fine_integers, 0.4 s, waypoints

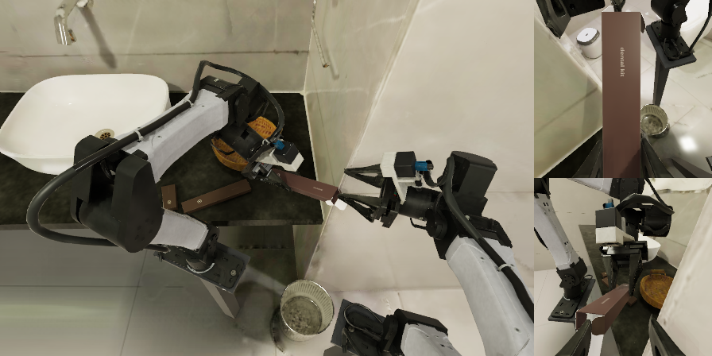R 184 -30 249, -3 100 -9, 100 4 8, 50. L 183 82 197, -1 -81 -59, -96 17 -21, 32. Camera -146 -15 705, 51 24 -83, 41 -91 0
18361,-3045,24910,-12070,-13497,-11987,4989,18312,8243,19654,14342,-19175,9593,3161

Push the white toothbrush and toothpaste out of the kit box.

18212,-3153,24628,-12354,-13687,-12439,4978,18253,8218,19627,14334,-19127,9620,1624
